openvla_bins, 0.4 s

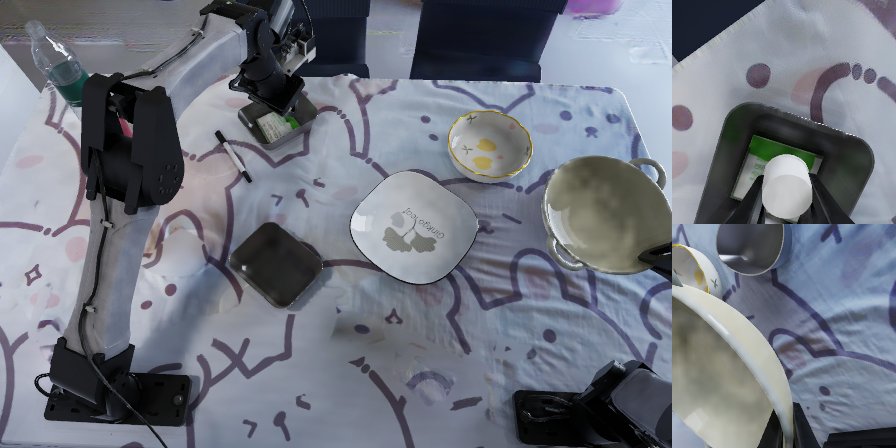R 418 46 627, -30 4 95, 55 82 14, 7. L -95 -219 886, 18 23 96, 83 49 -28, 30. Camera 737, -2 -46 -89

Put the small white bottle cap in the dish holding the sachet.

128 128 128 128 128 128 0 128 135 141 129 127 128 0
